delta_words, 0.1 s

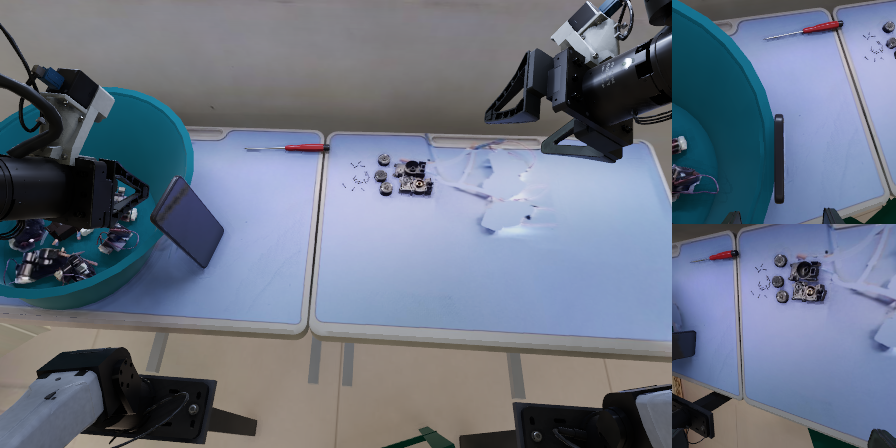R 201 374 319, -48 84 27, 86 51 -7, 92. L -261 397 266, 28 81 52, 95 -14 -29, 44. Camera 618, -3 88 48, 100 4 0

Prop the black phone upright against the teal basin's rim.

R right 0 tipaway 0 open 1 L right 1 up 7 tipaway 1 cw 1 open 1
